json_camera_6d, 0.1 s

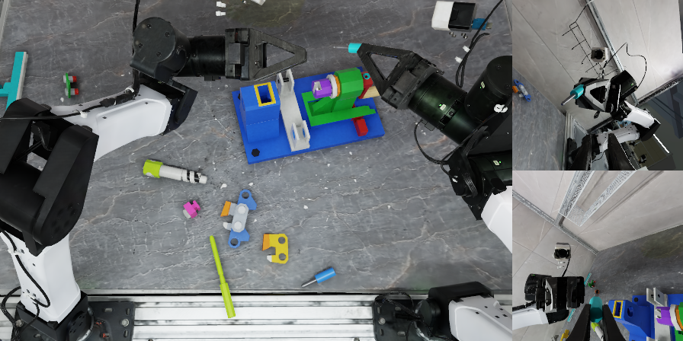R 156 -163 615, -70 -64 33, 51 -12 85, 12. L 56 -159 611, 98 4 -20, -21 18 -96, 17. Camera 815, 1 -32 -95
{"right": {"position": [0.156, -0.163, 0.615], "rotation": [0.500, -0.762, -0.411, 0.510, -0.124, 0.851], "gripper": 0.012}, "left": {"position": [0.056, -0.159, 0.611], "rotation": [0.004, -0.983, -0.184, -0.206, 0.179, -0.962], "gripper": 0.017}}

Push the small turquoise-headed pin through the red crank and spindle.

{"right": {"position": [0.165, -0.160, 0.649], "rotation": [0.333, -0.849, -0.410, 0.683, -0.082, 0.725], "gripper": 0.000}, "left": {"position": [0.056, -0.158, 0.614], "rotation": [0.007, -0.985, -0.175, -0.201, 0.170, -0.965], "gripper": 0.017}}
